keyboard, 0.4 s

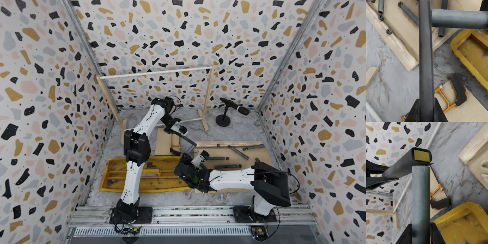R 26 752 385, -17 40 90, 55 80 -24, 19. L -5 729 509, 55 82 -18, -61 24 -75, 15. Camera 894, 1 77 64, 100 -1 0

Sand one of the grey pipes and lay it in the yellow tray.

R> d1 f1 s1 x19 L> d36 r1 s27 e6 x15
